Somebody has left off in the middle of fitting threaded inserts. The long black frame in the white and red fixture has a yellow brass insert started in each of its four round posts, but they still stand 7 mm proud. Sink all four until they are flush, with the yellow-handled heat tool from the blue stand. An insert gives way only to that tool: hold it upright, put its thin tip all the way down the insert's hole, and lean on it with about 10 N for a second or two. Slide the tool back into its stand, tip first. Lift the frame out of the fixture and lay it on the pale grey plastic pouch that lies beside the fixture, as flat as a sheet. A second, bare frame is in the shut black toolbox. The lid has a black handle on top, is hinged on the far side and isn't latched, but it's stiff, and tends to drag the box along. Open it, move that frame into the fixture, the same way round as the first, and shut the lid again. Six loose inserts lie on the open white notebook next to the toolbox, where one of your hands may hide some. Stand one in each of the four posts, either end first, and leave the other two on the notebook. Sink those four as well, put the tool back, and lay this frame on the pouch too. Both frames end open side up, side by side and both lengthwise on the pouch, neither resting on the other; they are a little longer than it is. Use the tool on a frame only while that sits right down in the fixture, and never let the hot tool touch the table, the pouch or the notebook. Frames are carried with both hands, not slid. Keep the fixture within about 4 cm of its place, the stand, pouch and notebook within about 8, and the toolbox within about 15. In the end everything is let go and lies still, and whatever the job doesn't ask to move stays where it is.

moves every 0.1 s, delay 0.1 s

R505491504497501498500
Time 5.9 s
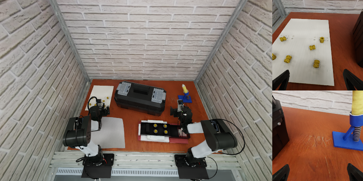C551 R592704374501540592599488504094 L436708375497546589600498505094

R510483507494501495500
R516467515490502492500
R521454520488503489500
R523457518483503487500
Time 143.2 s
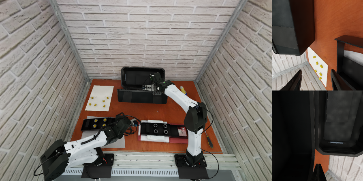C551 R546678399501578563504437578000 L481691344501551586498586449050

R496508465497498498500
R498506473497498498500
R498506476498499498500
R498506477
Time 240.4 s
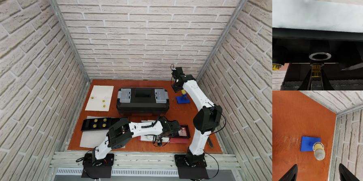C551 R596669396541577548583446515067 L544703331496584554400499495015

L500506501
L500506501
L500506501
L499505500
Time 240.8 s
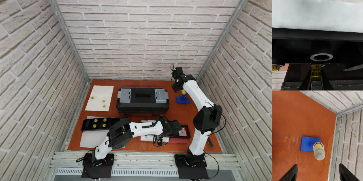C551 R596669396541577548583446515067 L544703332496584555400499495015

L499505500
L499497499500500499500
L499490498500501497500
L499490498
L499490498
L499491498
L499491498
L499491498
L499491498
L499491498
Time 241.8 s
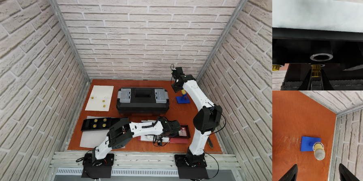C551 R596669396541577548583446515067 L544703332496584555400499495015

L499491498
L499491499
L500492500
L499495500
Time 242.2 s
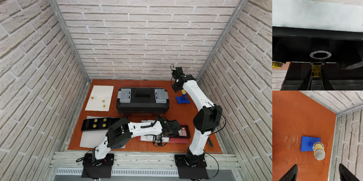C551 R596669396541577548583446515067 L544702331498584554400501495015

L499498501
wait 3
L498501502
L496502504501498501500
L497503504
L497503504500498501500
L497503504
L498503504
L498503503
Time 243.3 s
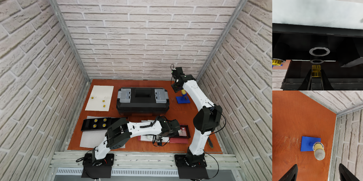C551 R596669396541577548583446515067 L544701331498584554400501495015

L499502503
L499503503
L499502503
L500502502
L500502501
L501502501
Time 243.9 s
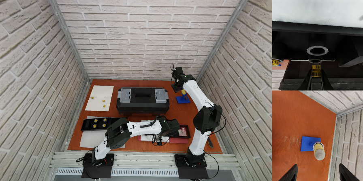C551 R596669396541577548583446515067 L543701332498584554400501494015

L501502501
L501502501
L501502501
L501502501
L501502500
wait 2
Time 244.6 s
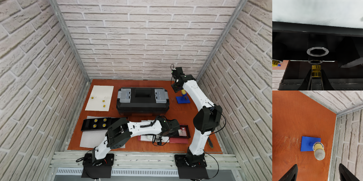C551 R596669396541577548583446515067 L543702332497584554400500494015

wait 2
L502501500
L502502499500501501500
L502504499
L501505499
L501505499
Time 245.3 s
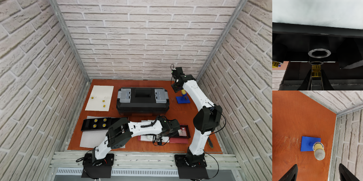C551 R596669396541577548583446515067 L544702332497584554400500494015

L501504500500500501500
L501505501
L501504501
L500503501
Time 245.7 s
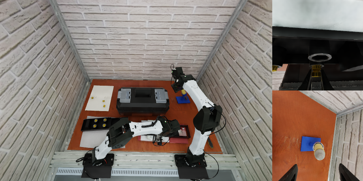C551 R596669396541577548583446515067 L544704332496584554400499494015

L501503501
L501503501
L500503501
L500502500
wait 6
L500501500500500501514
hold
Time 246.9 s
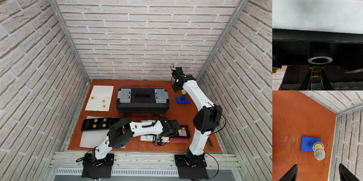C551 R596669396541577548583446515067 L544704332496584554400499494016

hold
L500501500500500501491
L500500500500500501490
L500500500500500501494
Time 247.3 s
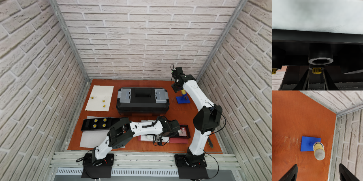C551 R596669396541577548583446515067 L544705333496584554400499494022

hold
hold
hold
L499495499499500500508
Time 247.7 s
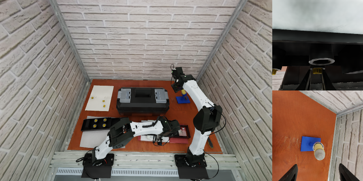C551 R596669396541577548583446515067 L544705333495584554400498494019

L499491499499499499508
L495475500499495495509
L491460500499490491500
L478461500499485485500
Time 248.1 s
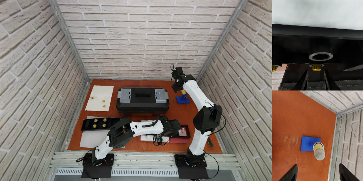C551 R596669396541577548583446515067 L544703333494584554400498492029

L469464500499482480500
L459473499498481478500
L459484499498480477500
L462491500498479476500
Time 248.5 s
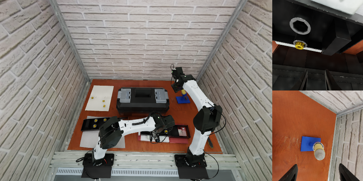C551 R596669396541577548583446515067 L530694334496585553405513472030

L465493500499479474500
L467492500499479473500
L468490501500480472500
L469490502500480473500
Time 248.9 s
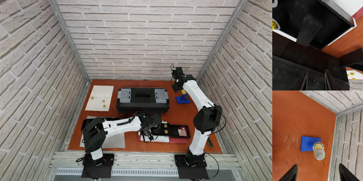C551 R596669396541577548583446515067 L517694334499586552415527455030

L468491502500480473500
L468492502500480473500
L468493501500480474500
L468492501500481474500
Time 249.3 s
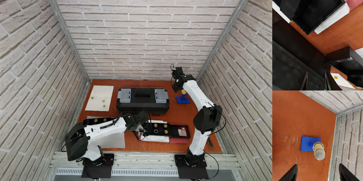C551 R596669396541577548583446515067 L502693335505585552433542438030

L469493501500481474500
L468494501500481474500
L468494501501482474500
L469495501501482474500
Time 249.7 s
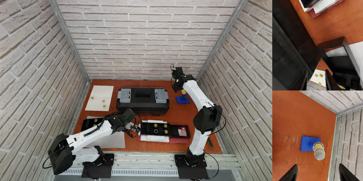C551 R596669396541577548583446515067 L487691337509583554459553426030

L470495502501483474500
L472496504501484475500
L473497505501484475500
L476498507501485475500
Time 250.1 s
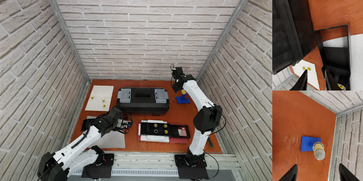C551 R596669396541577548583446515067 L473691338512581557488558420030

L478499509502486475500
L482499513503487475500
L484500516504487475500
L486500520505487475500
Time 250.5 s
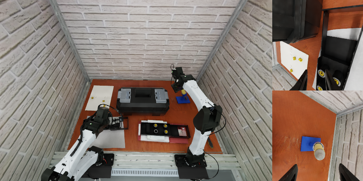C551 R596669396541577548583446515067 L459693341514580559522555420030

L487500523506487475500
L489500528506487475500
L489502531506487476500
L490502534507486476500
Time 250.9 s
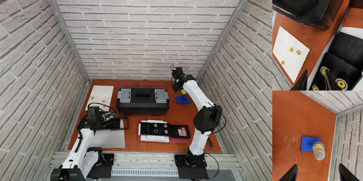C551 R596669396541577548583446515067 L451695346517577562546549426030

L490502537509485477500
L491501540510485477500
L490500544510484478500
L490500545510483478500
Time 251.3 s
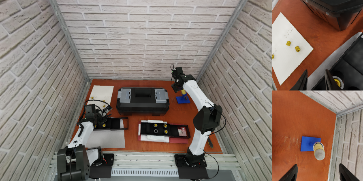C551 R596669396541577548583446515067 L445702355519576563568536436030

L489498547511482479500
L487494551512481479500
L486490553513481480500
L491483543513487486500
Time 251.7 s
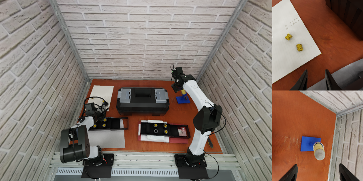C551 R596669396541577548583446515067 L440711366519574565587518455030

L492482539513489487500
L493483535512490488500
L492488534510490488500
L495488527510492490500
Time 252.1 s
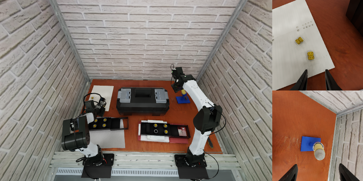C551 R596669396541577548583446515067 L437712373517570569593511466030

L498489521510494492500
L499490517510495493500
L500492515509496494500
L500494512508496495500
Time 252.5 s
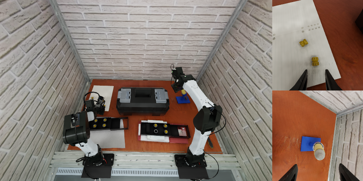C551 R596669396541577548583446515067 L435714378516568572597504475030

L501494510508497495500
L501496509507497496500
L501498507507497496500
L502497505506498497500
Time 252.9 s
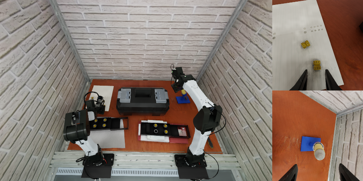C551 R596669396541577548583446515067 L435715379516566573598500478030

L502494504506499498500
L502492504506500499500
L502491504506500500500
L502492503506501500500
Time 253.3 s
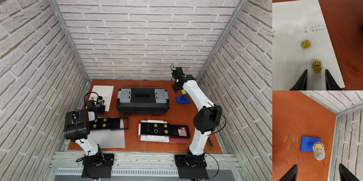C551 R596669396541577548583446515067 L435716380516565574598498481030

L502493503506501500500
L503493503505501500500
L502493503504501500500
L502494503503501500500
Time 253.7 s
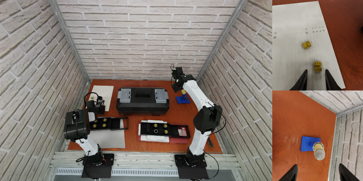C551 R596669396541577548583446515067 L435715380515563576598500481030

L503496501
L503497500
L502498499
L501498500
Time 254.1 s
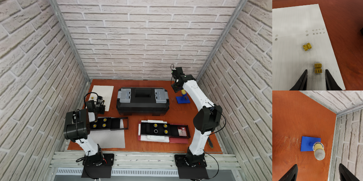C551 R596669396541577548583446515067 L435715381515562577598500481030

L501498500
L500498500
hold
hold
hold
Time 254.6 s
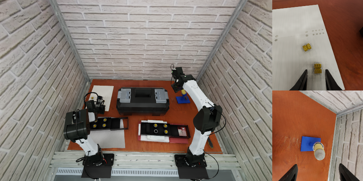C551 R596669396541577548583446515067 L435714381515562577598500481030

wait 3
L501506500499499500500
L502510501
L502513501499497500500
L501515502499497500500
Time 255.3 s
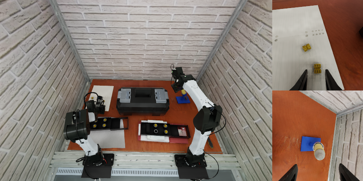C551 R596669396541577548583446515067 L435714381516561578598499481030

L500515502499497500500
L498515502499497501500
L498514502
L498514502
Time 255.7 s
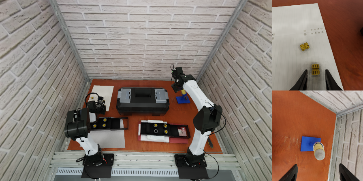C551 R596669396541577548583446515067 L436717381515561578598499482030

L498513501
L497511501
L498510501
L498510500
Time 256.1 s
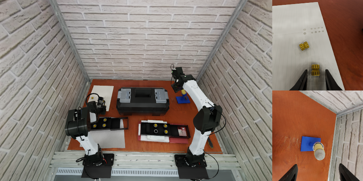C551 R596669396541577548583446515067 L436718381515561578598499482030

L498510500
L498509500
L498509500
L498508499
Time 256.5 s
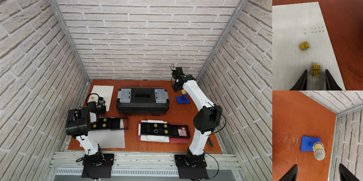C551 R596669396541577548583446515067 L436719381514561578598499482030

L499504500
L499502500
L500502499
L500502499
